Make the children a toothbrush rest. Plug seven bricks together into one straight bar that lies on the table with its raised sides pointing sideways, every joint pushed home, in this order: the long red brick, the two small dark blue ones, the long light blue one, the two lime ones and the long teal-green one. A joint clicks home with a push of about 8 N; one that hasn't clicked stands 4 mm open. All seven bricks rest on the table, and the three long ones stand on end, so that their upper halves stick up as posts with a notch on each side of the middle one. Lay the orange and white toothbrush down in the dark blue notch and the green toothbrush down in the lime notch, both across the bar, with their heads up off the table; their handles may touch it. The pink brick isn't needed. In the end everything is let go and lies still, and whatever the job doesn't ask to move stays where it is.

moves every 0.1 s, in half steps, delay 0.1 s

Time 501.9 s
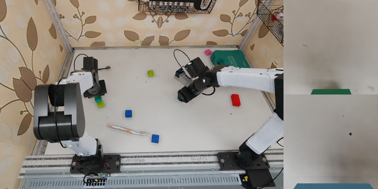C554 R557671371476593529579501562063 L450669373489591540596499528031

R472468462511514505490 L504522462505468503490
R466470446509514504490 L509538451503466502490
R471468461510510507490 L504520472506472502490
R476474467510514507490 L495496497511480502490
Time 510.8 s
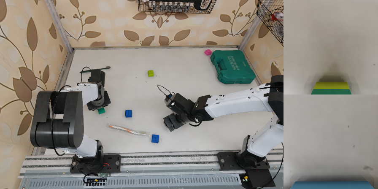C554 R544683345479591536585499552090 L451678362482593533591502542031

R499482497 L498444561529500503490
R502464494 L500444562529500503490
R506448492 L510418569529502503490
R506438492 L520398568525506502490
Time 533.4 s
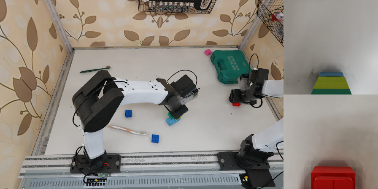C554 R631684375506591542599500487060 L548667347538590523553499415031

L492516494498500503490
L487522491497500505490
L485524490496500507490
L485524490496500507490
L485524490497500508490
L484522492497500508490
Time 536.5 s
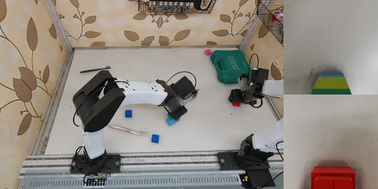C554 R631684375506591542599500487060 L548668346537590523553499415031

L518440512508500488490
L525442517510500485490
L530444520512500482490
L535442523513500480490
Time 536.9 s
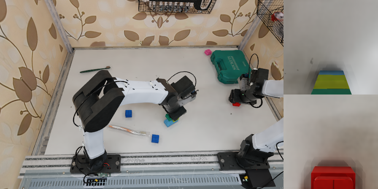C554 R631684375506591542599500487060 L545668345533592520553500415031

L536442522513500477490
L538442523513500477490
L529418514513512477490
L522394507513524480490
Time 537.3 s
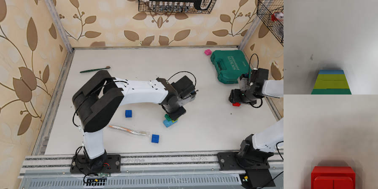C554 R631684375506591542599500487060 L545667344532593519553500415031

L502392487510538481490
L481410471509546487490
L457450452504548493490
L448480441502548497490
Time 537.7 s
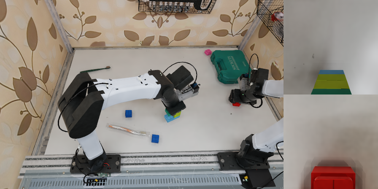C554 R631684375506591542599500487060 L543653342541590518540500408031

L456502447501540498490
L458504448501538498490
L461498450502540494490
L467496459503536492490
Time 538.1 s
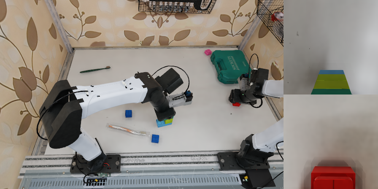C554 R631684375506591542599500487060 L534652334540591510524500403031

L466500458503536492490
L472506460503536492490
L470512458502536494490
L486506474500526493490
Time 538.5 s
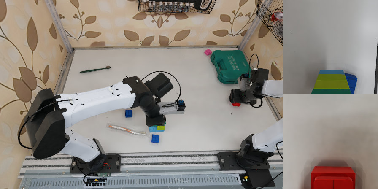C554 R631684375506591542599500487060 L525653326541591502507499400031

L495510482501522491490
L500514486501520491490
L499518487501520491490
L504512491502518489490
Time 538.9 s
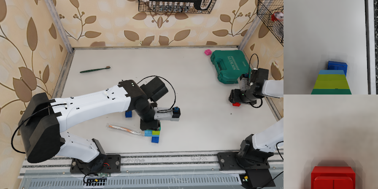C554 R631684375506591542599500487060 L521656322539592497497498400031

L507508493503516488490
L509508494503514488490
L511506495503514488490
L511506498503514488490
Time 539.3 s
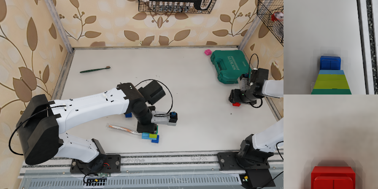C554 R631684375506591542599500487060 L518659319538592494491498400031

L513504499503512485490
L516500501503508485490
L519496503503506485490
L521494504503506485490
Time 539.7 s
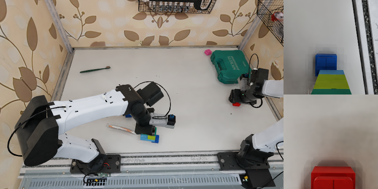C554 R631684375506591542599500487060 L517660318538592493487497401031

L520494506503504488490
L520494506503504488490
L517494504502502489490
L512496503501502491490
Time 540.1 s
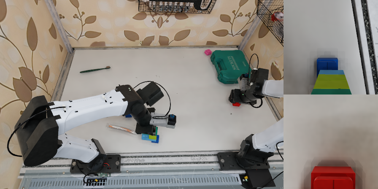C554 R631684375506591542599500487060 L518660319540592493486498401031

L508498503
L503498502
hold
hold
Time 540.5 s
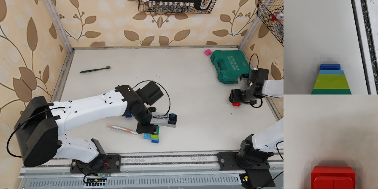C554 R631684375506591542599500487060 L520659319543590493485499401031

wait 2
L503506499501500503490
L506510499
L510516499502500504490
L511520502503500507490
L509520501502500508490
L505518503503498507490
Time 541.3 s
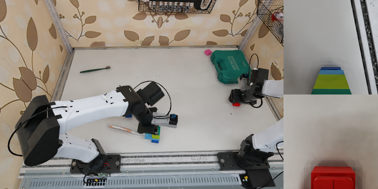C554 R631684375506591542599500487060 L521660319544590493484500401031

L501514506504496505490
L501512506504496505490
L498512503501496506490
L499510502501496506490
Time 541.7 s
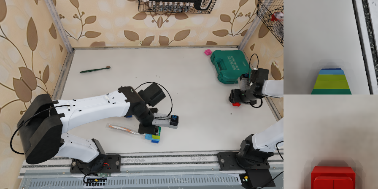C554 R631684375506591542599500487060 L522661319543590493484500401031

L499510502501498506490
L499510502501498506490
L499510502
L499508502
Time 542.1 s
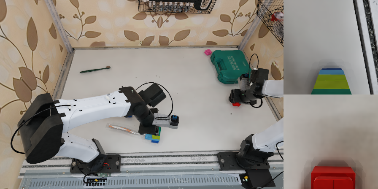C554 R631684375506591542599500487060 L522662319542590494485500401031

L499504502
hold
hold
hold
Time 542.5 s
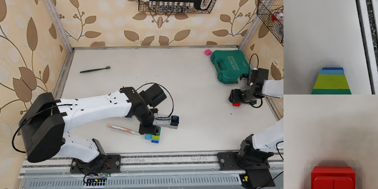C554 R631684375506591542599500487060 L522662320541591495485501401031

hold
L498502499
L497504498
L497506498
L495506497
L492506494
L492506494
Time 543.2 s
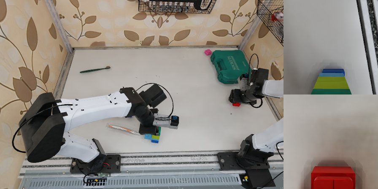C554 R631684375506591542599500487060 L522663320542591495485501401031

L487510494498500503490
L484514492498498506490
L481518490497498508490
L479518491497498508490
L481518490496500509490
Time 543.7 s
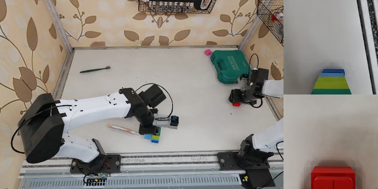C554 R631684375506591542599500487060 L522663320542590495486502401031

L481518490496500509490
L482518491496500509490
L482518491496500509490
L481518490496500509490
L482518491496500509490
L482518491496500509490
L482518491496500509490
L482518491496500509490
L482518491496500509490
L482518491496500509490
L482518491496500509490
L497500498499500502490
L512484503503502492490
L527468510507502483490
L541452515509502475490
L539454514508502477490
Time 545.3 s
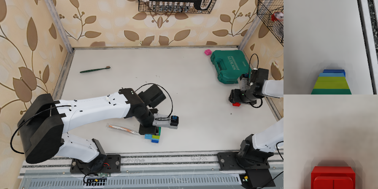C554 R631684375506591542599500487060 L522662320544590496486503401031

L534456510507502478490
L529460507505504482490
L524462507504504483490
L523462505504504483490
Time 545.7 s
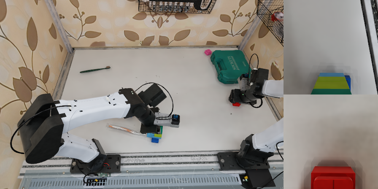C554 R631684375506591542599500487060 L524662321546589498486505401031

L523462505504502483490
L508470503503502492490
L494480501499500502490
L481496497496500509490
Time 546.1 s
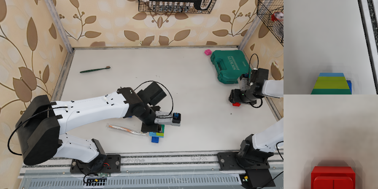C554 R631684375506591542599500487060 L526658321550586498485507401031

L478506493494500513490
L475512491496500514490
L474512495496500514490
L473512497496500514490
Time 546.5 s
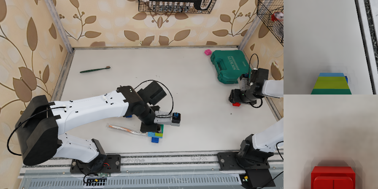C554 R631684375506591542599500487060 L524658320548588496485504401031

L471512497496498517490
L472512498496498517490
L474510500497498515490
L479510503498498513490
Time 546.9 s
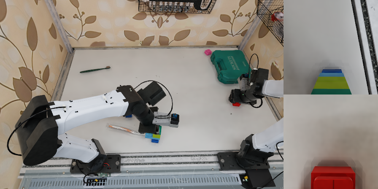C554 R631684375506591542599500487060 L522658319545589494485501401031

L482510505499498512490
L486510507501498510490
L486510507502498508490
L486510507502498508490
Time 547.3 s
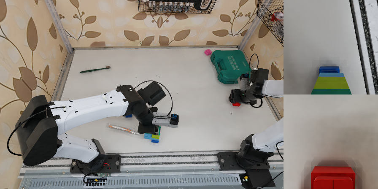C554 R631684375506591542599500487060 L521658319543590494485500401031

L489510505500498507490
L492508502500500507490
L496504502
L499500502
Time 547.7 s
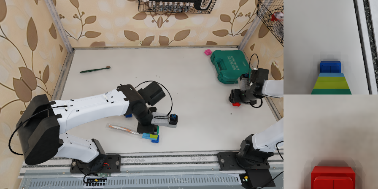C554 R631684375506591542599500487060 L520660319540592494485500401031

hold
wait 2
L506504499499500497490
L509508497
L514512497496500495490
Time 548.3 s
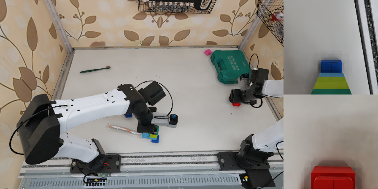C554 R631684375506591542599500487060 L520660320539592494485500401031

L517516497497500493490
L514516493496500495490
L511516491496500495490
L505516489495500497490
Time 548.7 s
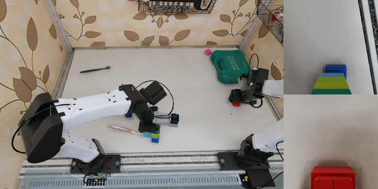C554 R631684375506591542599500487060 L521660321541591496485502401031

L502518487494500498490
L502516487494500498490
L502514487494500498490
L500514486493500500490
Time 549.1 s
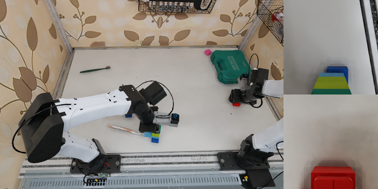C554 R631684375506591542599500487060 L522660321542591496486502401031

L500514486493500500490
L499512487493500500490
L501506491
L503502495
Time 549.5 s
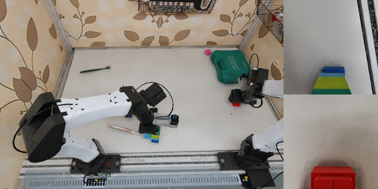C554 R631684375506591542599500487060 L521662320541591494486500401031

hold
hold
hold
hold
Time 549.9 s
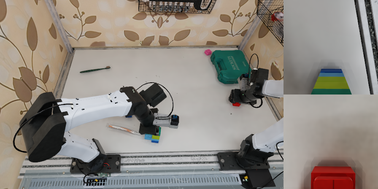C554 R631684375506591542599500487060 L522662320542591493486499401031

hold
L497502501
L497504501
L497506501
L497506501
L496504499
L494504498
L489508498
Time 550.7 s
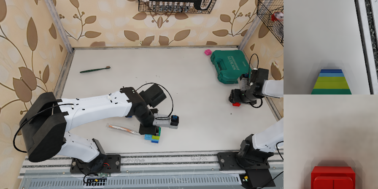C554 R631684375506591542599500487060 L522663319542591493486499401031

L486512496499500504490
L483514493498500506490
L484510494498500506490
L483510496498500506490
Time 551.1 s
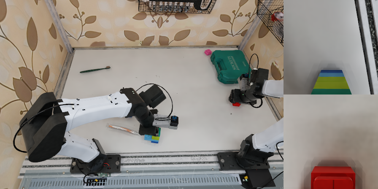C554 R631684375506591542599500487060 L522664319542590493486499401031

L484510494498500506490
L484510494498500506490
L484510494498500506490
L483510496498498506490
L484510494498500506490
L487508494498500506490
L489508495498500506490
L491508496
